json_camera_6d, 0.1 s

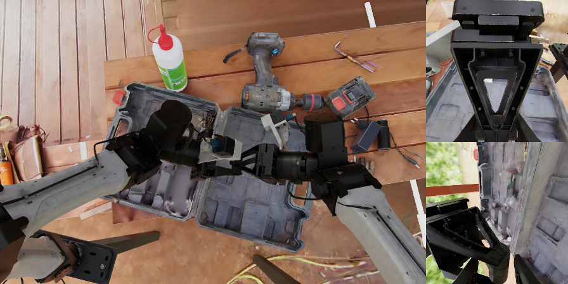R 57 47 640, -87 0 49, 46 30 83, 42. L 51 46 638, 91 24 34, -15 95 -27, 38. Camera 769, 0 -25 -97
{"right": {"position": [0.057, 0.047, 0.640], "rotation": [0.151, -0.954, 0.261, 0.465, 0.301, 0.833], "gripper": 0.042}, "left": {"position": [0.051, 0.046, 0.638], "rotation": [0.389, -0.192, -0.901, -0.147, 0.953, -0.267], "gripper": 0.038}}

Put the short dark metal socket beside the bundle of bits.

{"right": {"position": [0.057, 0.047, 0.640], "rotation": [0.149, -0.954, 0.261, 0.466, 0.301, 0.832], "gripper": 0.042}, "left": {"position": [0.051, 0.046, 0.638], "rotation": [0.389, -0.192, -0.901, -0.146, 0.953, -0.266], "gripper": 0.022}}
